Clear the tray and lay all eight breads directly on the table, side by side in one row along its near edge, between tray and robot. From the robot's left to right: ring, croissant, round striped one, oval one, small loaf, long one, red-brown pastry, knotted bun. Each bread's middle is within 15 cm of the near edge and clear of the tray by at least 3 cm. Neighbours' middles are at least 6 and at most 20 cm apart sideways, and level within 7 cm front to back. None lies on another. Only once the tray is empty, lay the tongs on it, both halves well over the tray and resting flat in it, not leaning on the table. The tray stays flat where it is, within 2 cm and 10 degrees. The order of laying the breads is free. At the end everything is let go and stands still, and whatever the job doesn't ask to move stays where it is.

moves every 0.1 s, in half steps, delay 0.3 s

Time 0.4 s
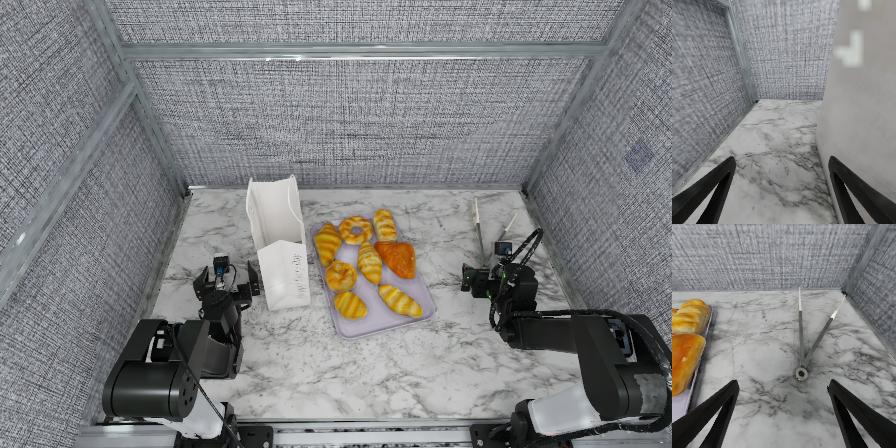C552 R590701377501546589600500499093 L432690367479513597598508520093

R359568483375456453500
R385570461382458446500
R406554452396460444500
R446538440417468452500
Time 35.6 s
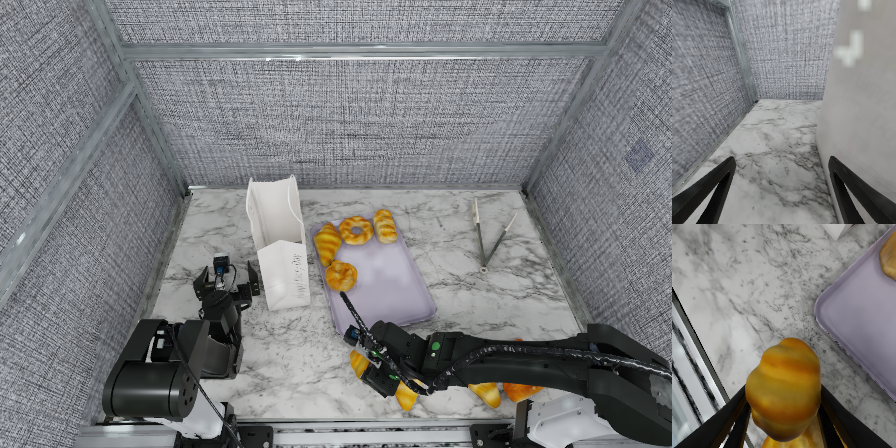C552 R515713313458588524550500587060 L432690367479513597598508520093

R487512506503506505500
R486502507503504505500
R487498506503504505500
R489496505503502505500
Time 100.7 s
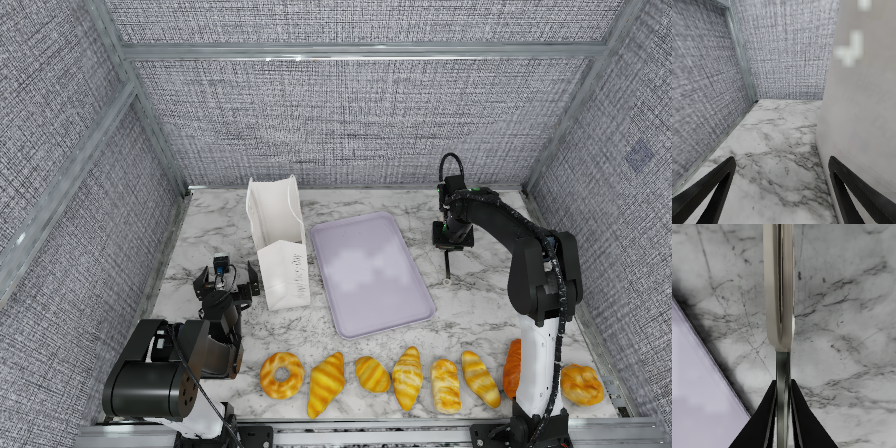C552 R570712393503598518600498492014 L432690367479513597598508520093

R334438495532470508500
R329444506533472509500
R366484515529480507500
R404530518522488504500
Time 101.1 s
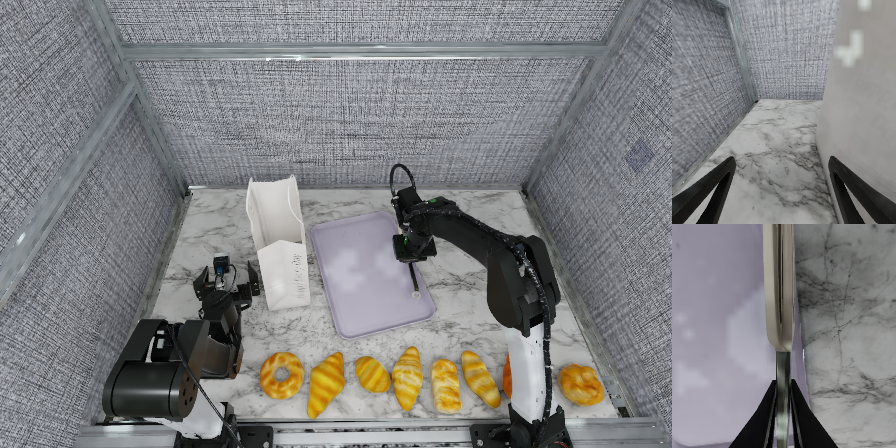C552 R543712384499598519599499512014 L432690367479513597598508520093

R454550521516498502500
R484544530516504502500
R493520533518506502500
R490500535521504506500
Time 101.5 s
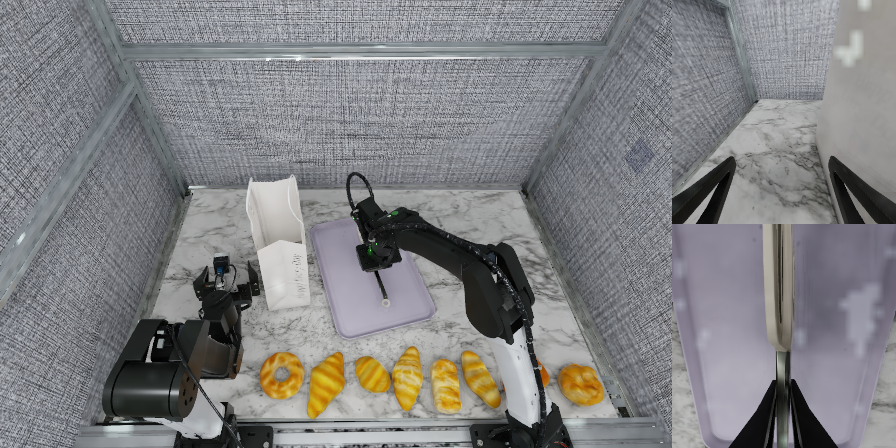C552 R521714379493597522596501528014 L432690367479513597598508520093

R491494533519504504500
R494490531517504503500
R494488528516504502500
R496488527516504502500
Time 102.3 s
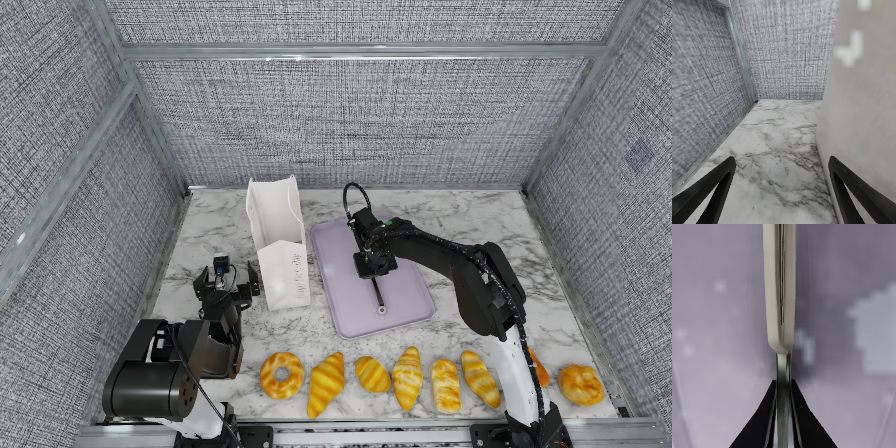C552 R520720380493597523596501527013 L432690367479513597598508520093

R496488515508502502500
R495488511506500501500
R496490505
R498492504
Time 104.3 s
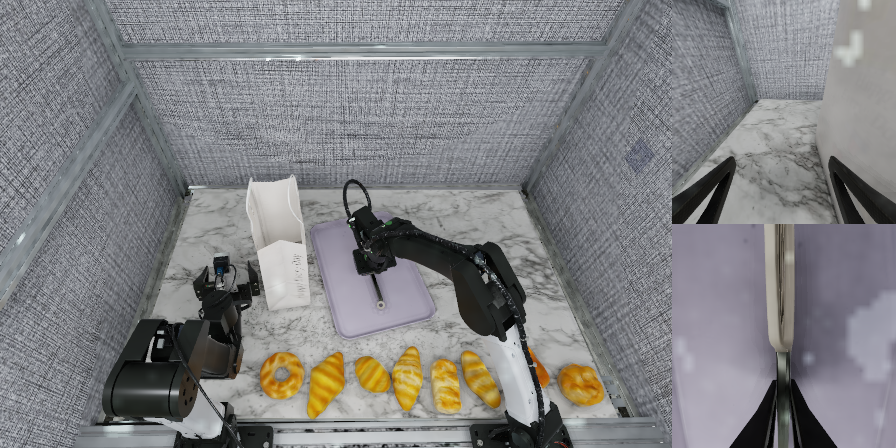C552 R520720383493595529597499525013 L432690367479513597598508520093

R500498500501500502535
R500498500501500502526
R500498500501500502509
hold
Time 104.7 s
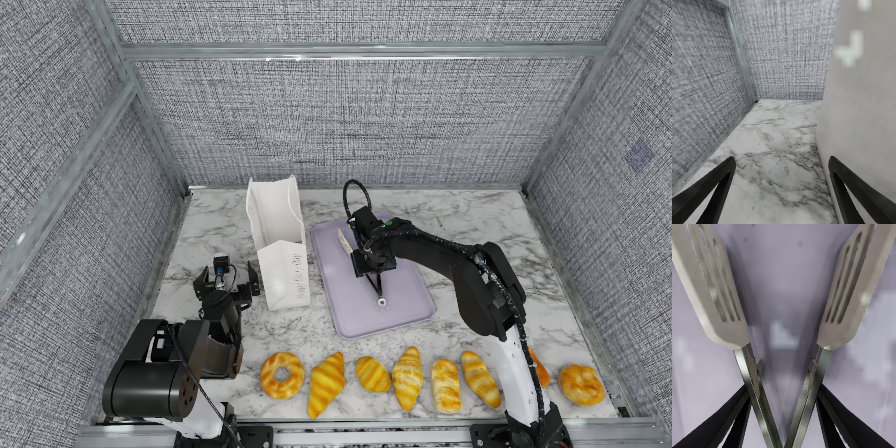C552 R520720383493595529597499525070 L432690367479513597598508520093

R502504496
R503508493
R503492491
R504476488
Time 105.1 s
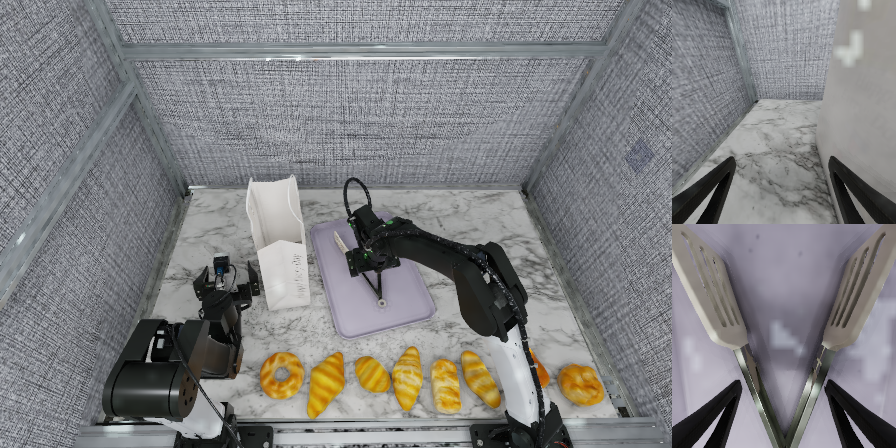C552 R519718384492595530597500525087 L432690367479513597598508520093

R507440481
R512414471
R522392450
R528382433
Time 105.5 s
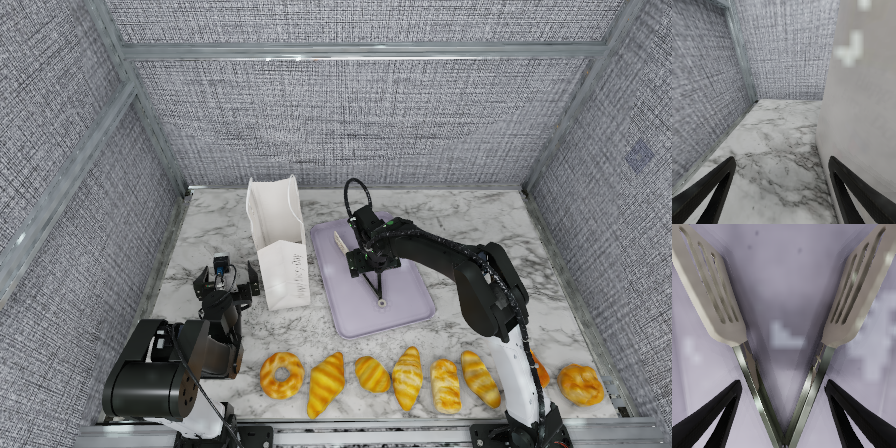C552 R520717383492595530597500525087 L432690367479513597598508520093

R537402422495500496500
R548434417491500494500
R546476428489502491500
R538498446488502489500
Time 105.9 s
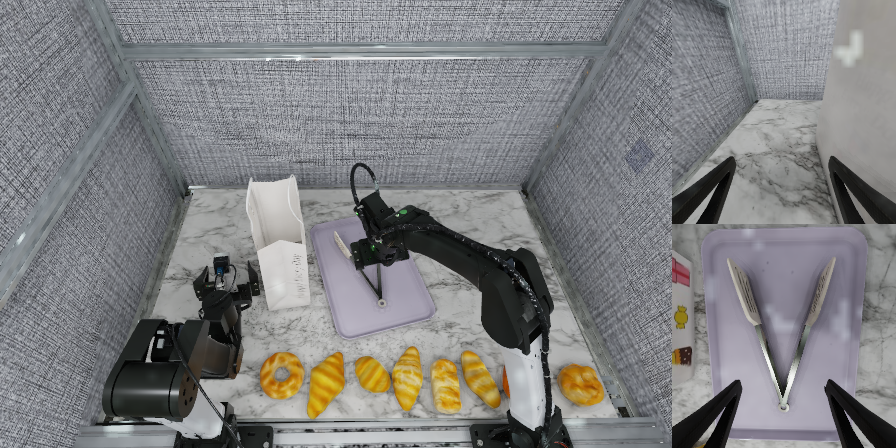C552 R522699378489594533597502526087 L432690367479513597598508520093

R523512466489502491500
R513514479493500493500
R507512486494500494500
R505508489497500495500
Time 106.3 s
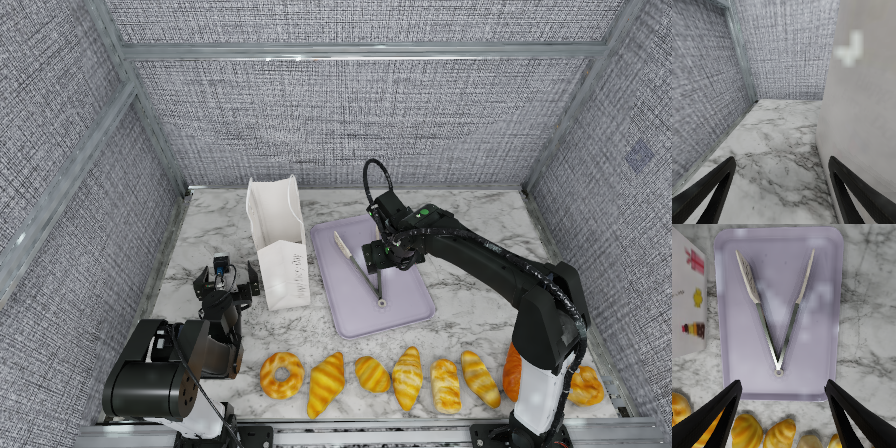C552 R528690369490594532597502525087 L432690367479513597598508520093

R503506491
R503506491
R504506492
R504504495
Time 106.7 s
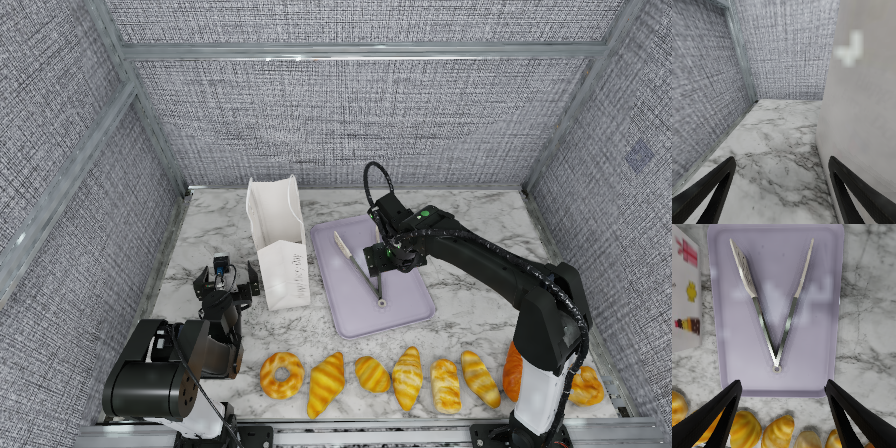C552 R529691368491595531597501525087 L432690367479513597598508520093

R504502499
hold
hold
hold
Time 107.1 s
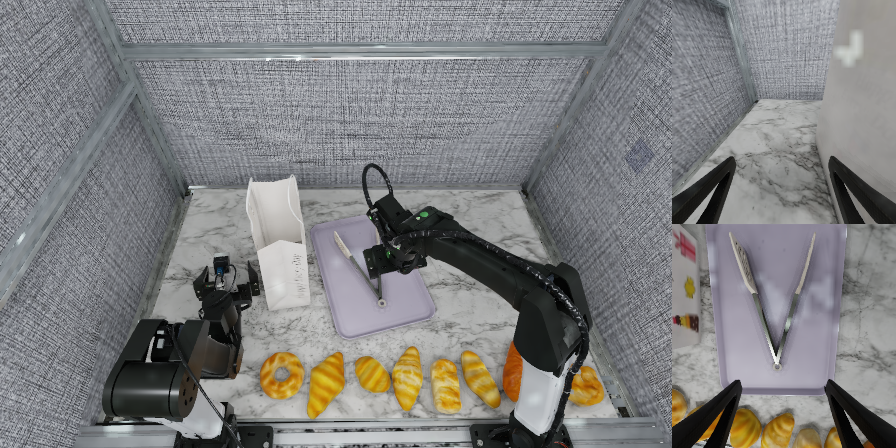C552 R529691367492595529597501526087 L432690367479513597598508520093

hold
hold
hold
hold
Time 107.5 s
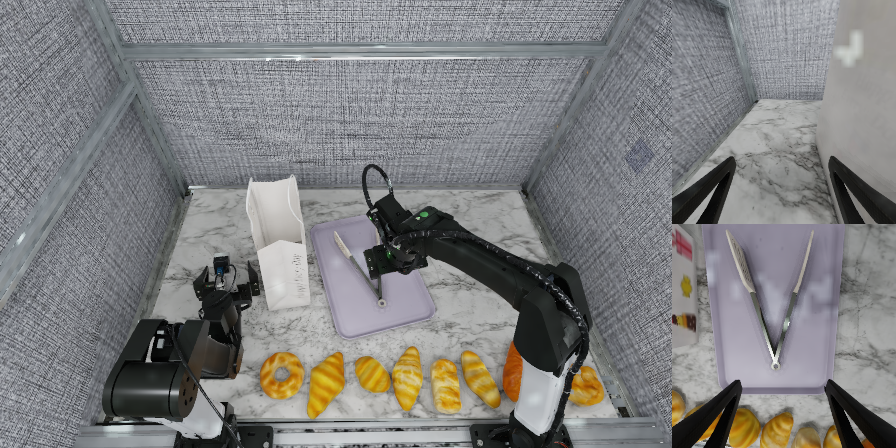C552 R529692367493595529597500525087 L432690367479513597598508520093

hold
hold
hold
hold
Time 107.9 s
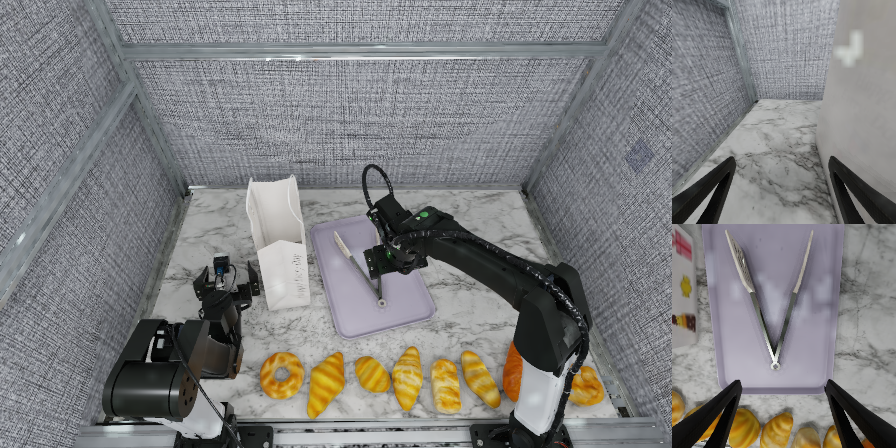C552 R529692367493595530597500525087 L432690367479513597598508520093

hold
hold
hold
hold
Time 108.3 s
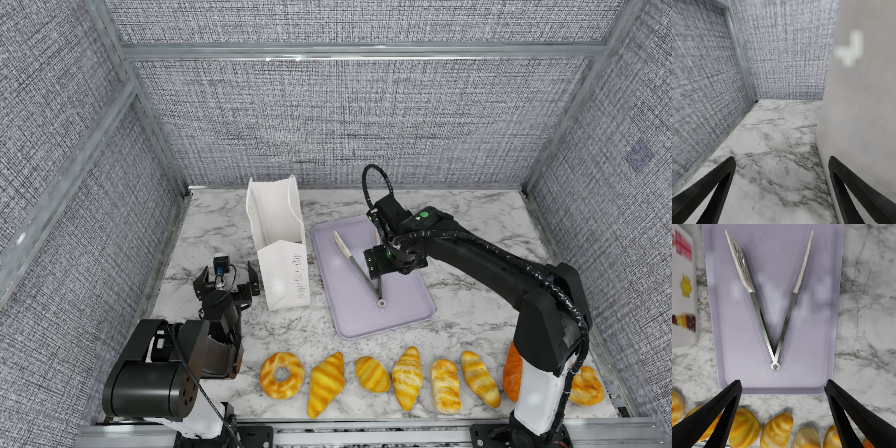C552 R529692367493595530597500525087 L432690367479513597598508520093

hold
hold
hold
hold
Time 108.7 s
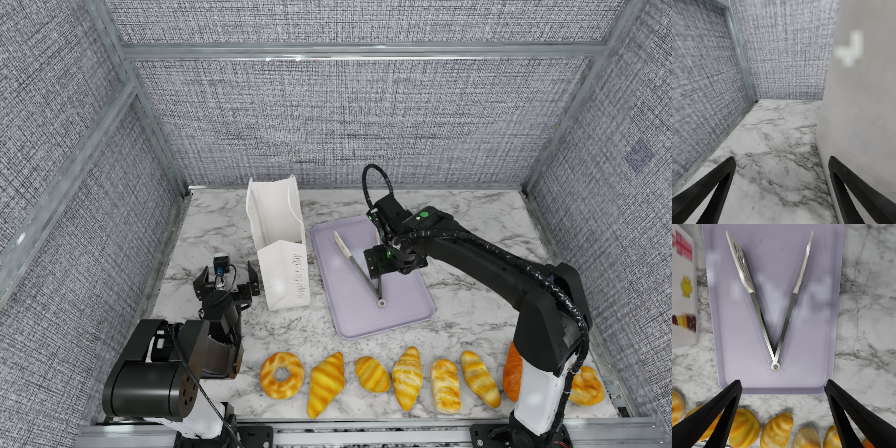C552 R529691367493595530597500525087 L432690367479513597598508520093

done
